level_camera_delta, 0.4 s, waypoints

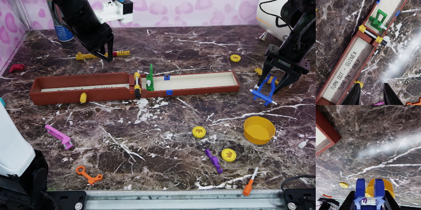R 276 457 508, -33 93 -13, 85 24 -48, 36. L -138 371 535, 24 95 18, 61 -1 -79, 33. Camera 540, -2 72 70, 100 2 0

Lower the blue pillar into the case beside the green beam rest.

R461482519533471514494 L452495476495460503499
